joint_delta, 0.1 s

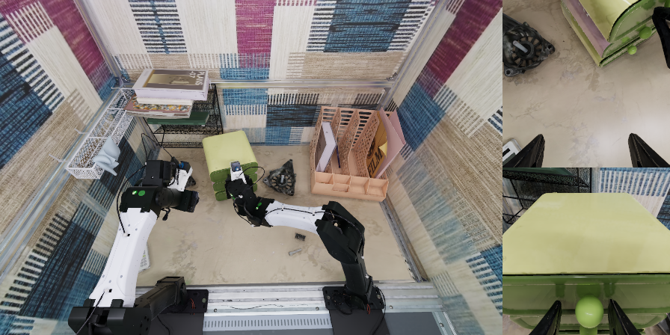R joints 57 118 83 15 40 13, 405 111 190, 93 25 -27, 26 -97 -1, 45. L joints -1 66 72 -63 7 13, 283 273 237, 50 -15 -85, -29 -96 -1, 77. Camera -99 53 884, 62 -1 -79, -2 -100 0

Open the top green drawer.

R495501498503487490499 L500500500500500500499
